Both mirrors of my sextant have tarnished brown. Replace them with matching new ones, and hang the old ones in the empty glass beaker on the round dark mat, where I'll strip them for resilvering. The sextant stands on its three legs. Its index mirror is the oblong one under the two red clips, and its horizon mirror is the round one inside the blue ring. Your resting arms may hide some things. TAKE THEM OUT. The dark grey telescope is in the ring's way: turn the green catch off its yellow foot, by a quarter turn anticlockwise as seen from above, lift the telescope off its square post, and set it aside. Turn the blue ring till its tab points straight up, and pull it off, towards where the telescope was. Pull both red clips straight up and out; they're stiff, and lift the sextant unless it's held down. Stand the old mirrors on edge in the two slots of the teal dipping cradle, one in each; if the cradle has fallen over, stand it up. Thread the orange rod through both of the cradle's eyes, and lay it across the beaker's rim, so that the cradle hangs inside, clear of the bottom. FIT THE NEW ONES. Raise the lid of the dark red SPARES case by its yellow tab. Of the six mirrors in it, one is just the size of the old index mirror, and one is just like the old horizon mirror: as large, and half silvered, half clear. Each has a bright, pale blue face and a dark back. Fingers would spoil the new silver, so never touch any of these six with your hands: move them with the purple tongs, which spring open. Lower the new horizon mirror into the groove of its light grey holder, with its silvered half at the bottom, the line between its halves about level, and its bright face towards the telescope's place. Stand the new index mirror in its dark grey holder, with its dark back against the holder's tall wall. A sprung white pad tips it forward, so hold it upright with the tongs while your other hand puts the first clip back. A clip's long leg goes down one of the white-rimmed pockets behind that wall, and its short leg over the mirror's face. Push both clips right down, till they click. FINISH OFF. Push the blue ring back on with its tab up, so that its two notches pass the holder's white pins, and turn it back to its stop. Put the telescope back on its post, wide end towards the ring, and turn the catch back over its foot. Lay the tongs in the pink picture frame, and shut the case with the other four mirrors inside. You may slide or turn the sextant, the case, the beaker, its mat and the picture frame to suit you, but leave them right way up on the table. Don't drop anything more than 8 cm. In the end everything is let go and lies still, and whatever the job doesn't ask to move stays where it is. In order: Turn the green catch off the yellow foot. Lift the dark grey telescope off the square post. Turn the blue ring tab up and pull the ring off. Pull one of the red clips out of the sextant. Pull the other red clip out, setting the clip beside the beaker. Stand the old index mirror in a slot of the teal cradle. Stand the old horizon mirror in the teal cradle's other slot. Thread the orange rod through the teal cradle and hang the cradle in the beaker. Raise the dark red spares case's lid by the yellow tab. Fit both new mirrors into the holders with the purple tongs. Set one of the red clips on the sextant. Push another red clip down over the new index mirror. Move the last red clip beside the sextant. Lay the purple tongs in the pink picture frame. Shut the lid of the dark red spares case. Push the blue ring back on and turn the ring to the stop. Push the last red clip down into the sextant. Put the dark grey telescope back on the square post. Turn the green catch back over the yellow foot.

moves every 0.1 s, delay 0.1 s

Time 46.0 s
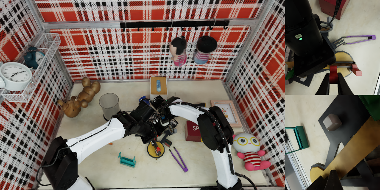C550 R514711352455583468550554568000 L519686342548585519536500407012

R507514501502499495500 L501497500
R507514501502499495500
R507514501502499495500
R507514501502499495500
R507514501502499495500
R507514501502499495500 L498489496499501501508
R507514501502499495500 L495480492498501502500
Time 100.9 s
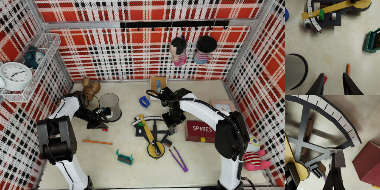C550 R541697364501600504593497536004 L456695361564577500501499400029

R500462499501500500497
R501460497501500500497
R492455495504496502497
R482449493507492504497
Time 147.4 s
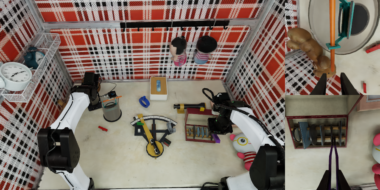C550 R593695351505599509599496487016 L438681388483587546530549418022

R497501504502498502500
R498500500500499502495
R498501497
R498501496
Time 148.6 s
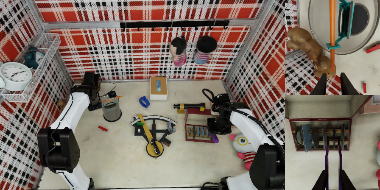C550 R592696352503599512599499488024 L438681388483587546530549418022

hold
R501507500499499499500
R503514500498498499500
R502520500
R502522503
R501515505
R501507507
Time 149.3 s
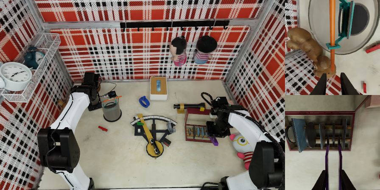C550 R592702350503600508599498490024 L438681388483587546530549418022

R501501508503500500500
R501501506
R501501505
R501501503
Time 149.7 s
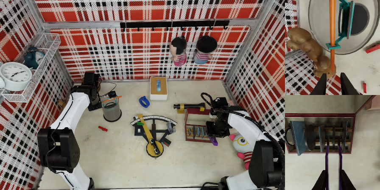C550 R593702351503600510599498490024 L438681388483587546530549418022

hold
hold
hold
hold
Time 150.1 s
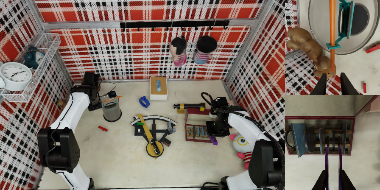C550 R593702352503599510599498490024 L438681388483587546530549418022

hold
R500500500500500500475
R500500500500500500475
R500500500500500500484
R500500500500500500483
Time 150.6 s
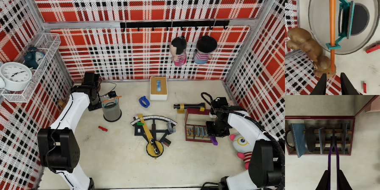C550 R593703352503599510599498490017 L438681388483587546530549418022

R500500500500500500483
R500493500
R500486500
R500476500
R499466502
R494452502502497499490
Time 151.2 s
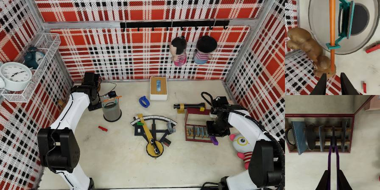C550 R593700352503600509599498490017 L438681388483587546530549418022

R488442499502494498490
R476434493503488497490
R466431487504482496490
R459435481505478496490
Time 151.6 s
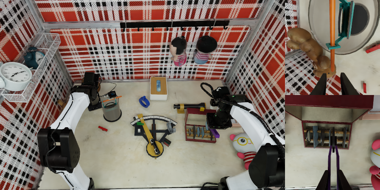C550 R588684354502599513600498497017 L438681388483587546530549418022

R459439478505477496490
R457447478506477496490
R455451479506477497490
R450458482506477498490
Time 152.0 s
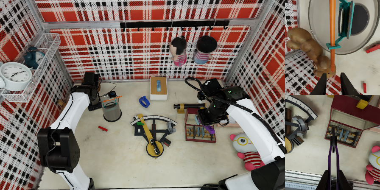C550 R572667351499598520597496523017 L438681388483587546530549418022

R446464485506478499490
R443482493503483500490
R442496499500489500490
R451518509496499500490
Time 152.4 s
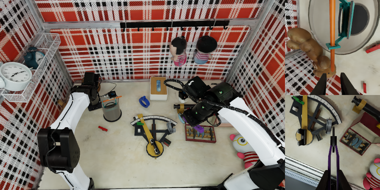C550 R552658346493597523588495547017 L438681388483587546530549418022

R459532516494506500490
R474543518493511500490
R483549518494513501490
R491544511496511501490
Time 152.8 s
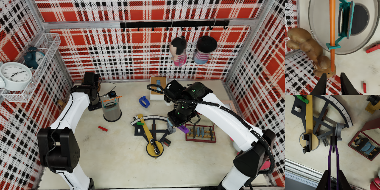C550 R541670350497599514589496545017 L438681388483587546530549418022

R494536508499509502490
R495517508502506503490
R495505507503504504490
R494496507503503504490
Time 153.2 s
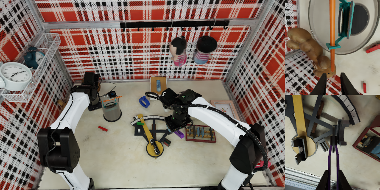C550 R541682351500600509592497540017 L438681388483587546530549418022

R496496504502503503490
R498496502502502502490
R498496502
R498497501
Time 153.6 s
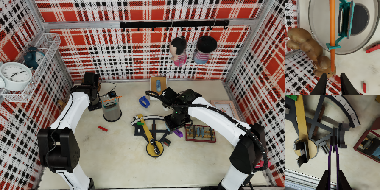C550 R540682352498599510592498539017 L438681388483587546530549418022

R499497500
R500497500
R500497499
R500497499
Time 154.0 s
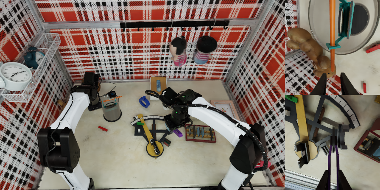C550 R540682352497599511593498537017 L438681388483587546530549418022

R500497499
R501497500
R501498500
hold
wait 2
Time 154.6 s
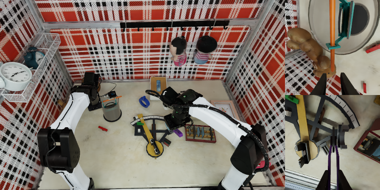C550 R540681352497599512593499537017 L438681388483587546530549418022

hold
R503502501
R506503502499501499490
R508504503
R509503504
R509504504
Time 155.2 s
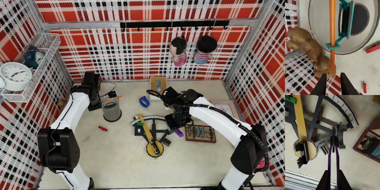C550 R541682353498599511593498536017 L438681388483587546530549418022

R509503504500500499490
R506501503
R503500502
R501500502
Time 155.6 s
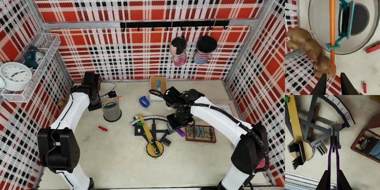C550 R543683353498599510594498535017 L438681388483587546530549418022

hold
hold
hold
hold
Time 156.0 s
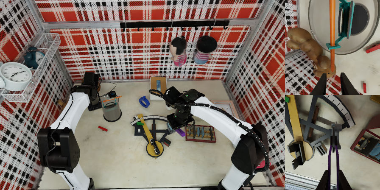C550 R543683354498599511593498536017 L438681388483587546530549418022

hold
hold
R501500500
R502500500
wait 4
R501504500
R500509500
R500512500
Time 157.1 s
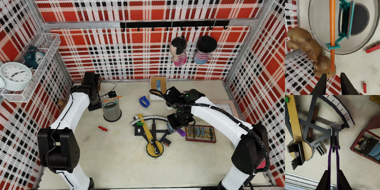C550 R544684354498599511593498536017 L438681388483587546530549418022

R500514501
R500514502
R499514502
R499509503
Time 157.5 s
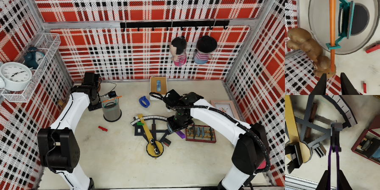C550 R544688353498599510593498536017 L438681388483587546530549418022

R499504502
hold
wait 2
R500501501500500499514 L500486502499501500505
R500501501500500499505 L500473504499501500505
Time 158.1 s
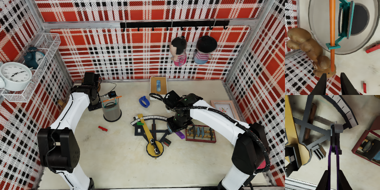C550 R544690354498599511593498536018 L438681388483587546530549418023

L500460495495503499500
R499501500500500500494 L500457483490506499500
L500474460481510499500
L500492444475513499500
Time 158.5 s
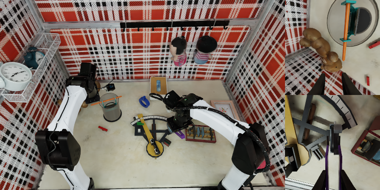C550 R544690354499599511593497536025 L439666389484586548528550418026

L500511435470515498500
L501514433470517497500
R500490500 L504512436472518496500
R500478500 L505511438474518495500
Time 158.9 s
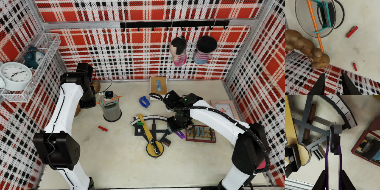C550 R544689354499599512593497536025 L438667373489596526516527405026

R509470502499504500500 L507514441476519495500
R519468504499508500500 L507517444476519495500
R538482503496515499500 L508521452478521496500
R551492501494521499500 L509523457479522496500
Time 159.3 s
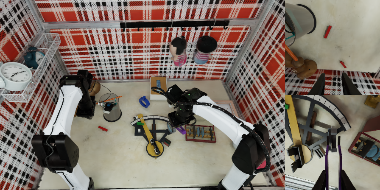C550 R546682357498599513595498532025 L439672359493600506499506400026

R556506498495524499500 L509523463481521498500
R556517493495525500500 L509521467483520499500
R548531489496522501500 L509522479487520503500
R540537493498520502500 L508525488490520506500
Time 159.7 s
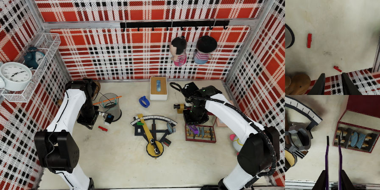C550 R565685357504600507600496507025 L440680350493599489481488403026

R525536496500514502500 L508531508498519511500
R513531501502510503500 L508538524504517514500
R502517504504505503500 L510544538511514516500
R498506505504503503500 L512545547516510516500
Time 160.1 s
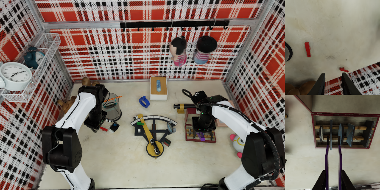C550 R576697353506600502600494492025 L444689353481598491464485408026

R496498505504501503500 L510546546519506513500
R496496503502501503500 L508548544520502510500
R497497500 L501544530515500507500
R497497499 L498539521511499505500
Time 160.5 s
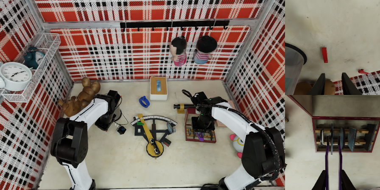C550 R576699355505600504600496491025 L448705364470595508457494410026

R498497499 L498523513507499503500
R499498499 L499512508504499501500
L500505504
L499504499
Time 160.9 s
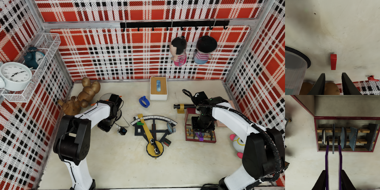C550 R575698355503600505600498491025 L447712369468593516457501410026

L498504496
L498505494497499502500
L498505494497499502500
L498504494497499501500
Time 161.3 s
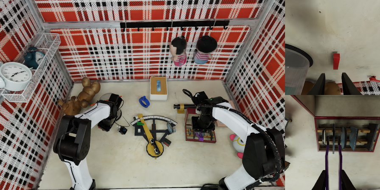C550 R575698355503600505600498490025 L447712370468593518458502409026

L499503495
L500501496
L500501498
hold
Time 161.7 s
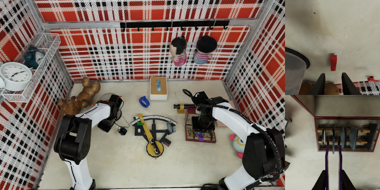C550 R575698355503600505600498490025 L447713368467593515458500409026

hold
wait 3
R500506499 L500510501501501500500
R500512499 L499521501
R500517498 L498525502
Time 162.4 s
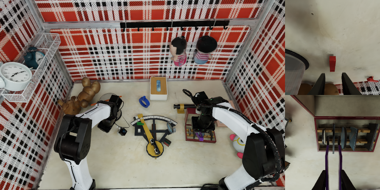C550 R575698355503600505600498490025 L447714368467593515458499409026

R500519499 L498523506
R499514501 L499512509503501499500
R499509503 L501505509504502499500
R499505503 L500504505
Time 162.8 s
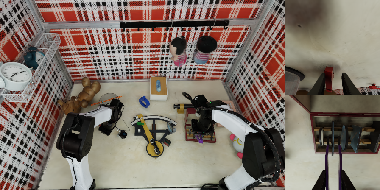C550 R575702354503600504600498490025 L447720368466593515458499409026

R499505502 L499503503
R500505500 L499502502
R500505500 L499501502
R500505499 L499500502
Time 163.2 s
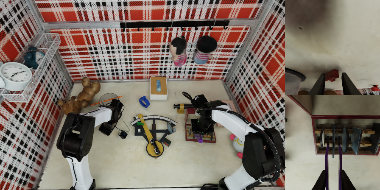C550 R575702354502600506600498490024 L447721368466593516457500410026

R500504499 L499500502
R500503499 L499500502
R500502499
hold
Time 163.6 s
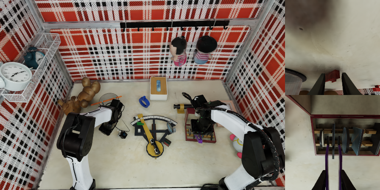C550 R575703354503600505600498490024 L447721368467593517456500410026

hold
hold
hold
hold
R500500500501500500475 L500499500500500500474
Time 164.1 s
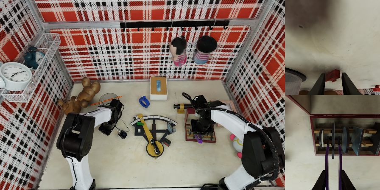C550 R575704354503600505599498490024 L447721369466593517456500410026

R500500500501500500475 L500499500500500500474
R501500500500500500484 L500500500499500500488
R501500500500500500483 L500500499499499500489
R501500500500500500483 L500500499499499500489
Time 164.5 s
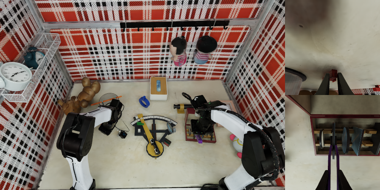C550 R575704354503600505599498490017 L446721369466593517456501410012

hold
hold
hold
hold
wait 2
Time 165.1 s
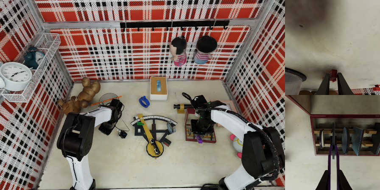C550 R575704354503600505599498490017 L446721369466593516457500410012

hold
R500493500 L501489500501500499490
R500486500 L502479500
R500476500 L508474500505496494490
R499465501 L515471503510493489490
R497448499502497499490 L522471503514490484490
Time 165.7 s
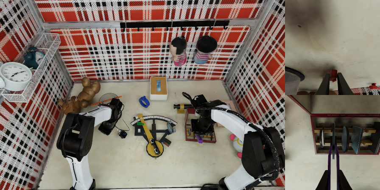C550 R575702354503600504599498490017 L447719367468594514458499409012

R496437495503493499490 L527474503516488481490
R486431488503485500490 L530480500515488479490
R476432480503478500490 L532483501515488477490
R460443476501474502490 L535483502515488476490
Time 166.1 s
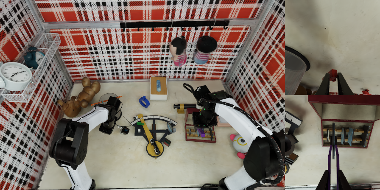C550 R572685355501600508600499496017 L452714365480596519472513405012

R452453475500473504490 L537481504516488474490
R442464475499475506490 L539479505516489473490
R435472476499477508490 L539478505515489473490
R430484475497481507490 L540476505514489472490
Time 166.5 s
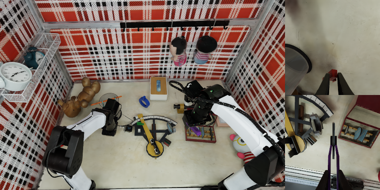C550 R557671349496599511597501523017 L460712363497596526489526404012

R429491474497485507490 L541475504514490471490
R433500470498491504490 L540474502513491470490
R437505467500496502490 L541472501512492470490
R453515469504503499490 L541470501512492469490
